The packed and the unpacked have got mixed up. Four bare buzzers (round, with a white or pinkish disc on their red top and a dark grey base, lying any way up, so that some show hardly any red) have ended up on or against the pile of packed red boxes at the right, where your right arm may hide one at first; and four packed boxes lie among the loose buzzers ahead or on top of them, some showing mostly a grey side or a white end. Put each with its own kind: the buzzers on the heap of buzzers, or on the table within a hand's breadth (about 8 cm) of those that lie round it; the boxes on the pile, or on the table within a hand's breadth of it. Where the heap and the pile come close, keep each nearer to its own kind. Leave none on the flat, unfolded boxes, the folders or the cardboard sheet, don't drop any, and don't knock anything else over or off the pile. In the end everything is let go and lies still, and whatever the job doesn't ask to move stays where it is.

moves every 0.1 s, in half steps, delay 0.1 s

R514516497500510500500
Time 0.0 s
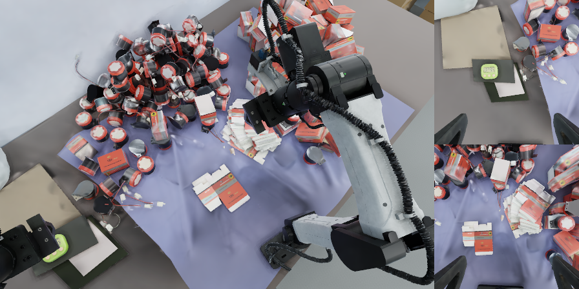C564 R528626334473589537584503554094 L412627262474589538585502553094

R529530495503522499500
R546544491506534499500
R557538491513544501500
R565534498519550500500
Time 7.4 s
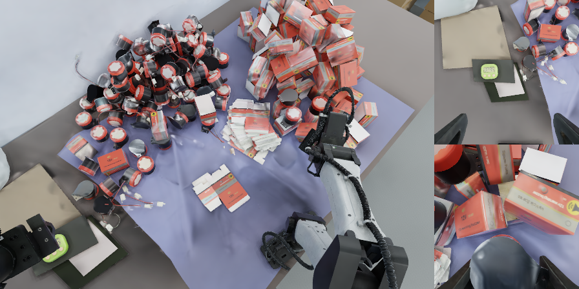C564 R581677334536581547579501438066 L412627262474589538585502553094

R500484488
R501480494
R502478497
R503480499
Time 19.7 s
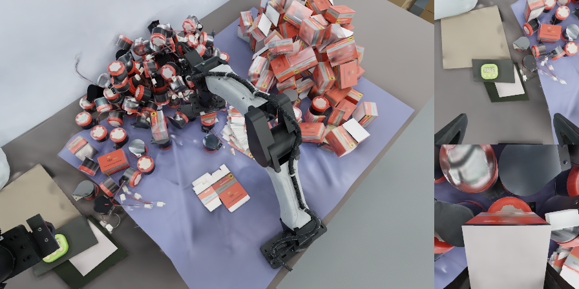C564 R492687372495598518595499531056 L412627262474589538585502553094

R499498502500500500490
R500498500500500500490
R500496500500500500490
R500498500500500500495
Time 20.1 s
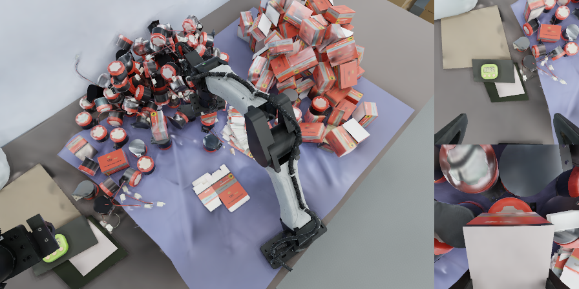C564 R492687373495598518595499531052 L412627262474589538585502553094

R500498500500500500495
R500484500500500500495
R500470500500500500505
R500446500
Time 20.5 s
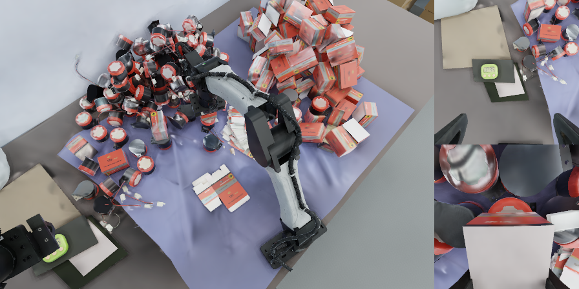C564 R492687373495598519595499531052 L412627262474589538585502553094

R500426500
R504422493
R511430483493500496500
R514460478490500494500
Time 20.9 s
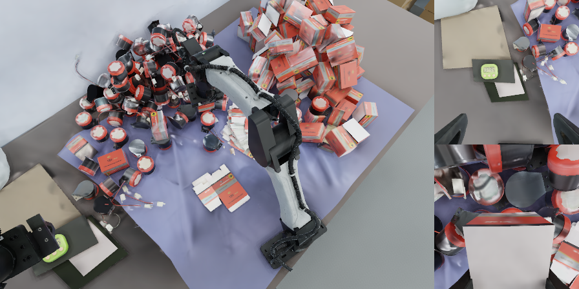C564 R490675376492597524595500531052 L412627262474589538585502553094

R516484475488500493500
R515500476490500494500
R512502481492500495500
R510498485493500496500
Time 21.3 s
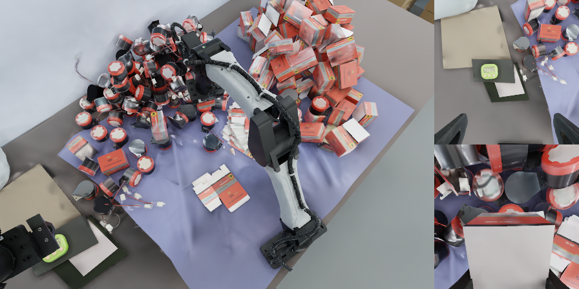C564 R491672375493597522595500531052 L412627262474589538585502553094

R510498485493500496500
R507498488
R503496495
R500496500
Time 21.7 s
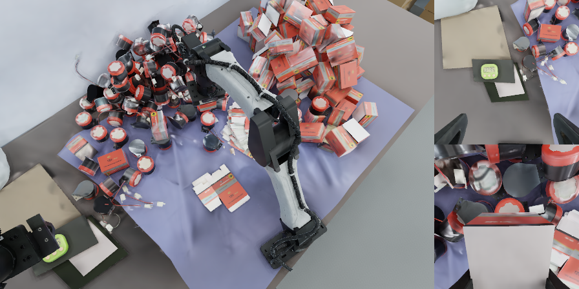C564 R492672373495598519595499531052 L412627262474589538585502553094

R499496502
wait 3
R508494495502502501500
R517486492502506501500
R535476482502512501500
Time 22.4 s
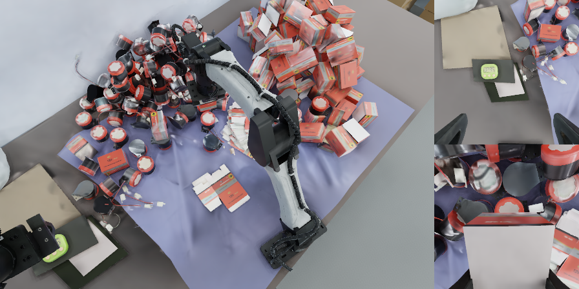C564 R492672373495598518595499531052 L412627262474589538585502553094

R550460472502516501500
R561436467507522504500
R564418465512526507500
R570418459512528507500
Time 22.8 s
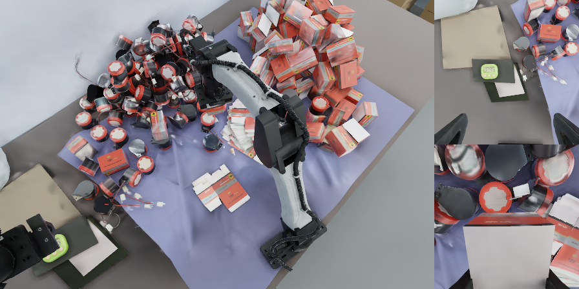C564 R499672369498599515596498526052 L412627262474589538585502553094

R573430458511530505500
R576446458508530503500
R579458457506530501500
R582466455507532500500
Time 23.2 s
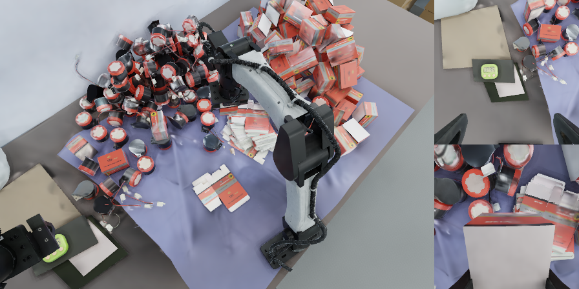C564 R510664363498599517599499515052 L412627262474589538585502553094

R584468453509532501500
R582472455510530499500
R582474459512530500500
R581484461512530500500
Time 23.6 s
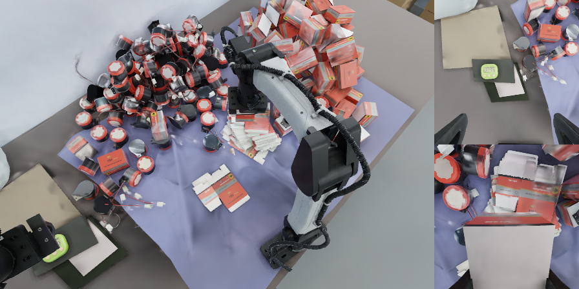C564 R523662355500599514600499502052 L412627262474589538585502553094

R581490461513530499500
R579494464514528500500
R578496469515528498500
R579498472517528499500
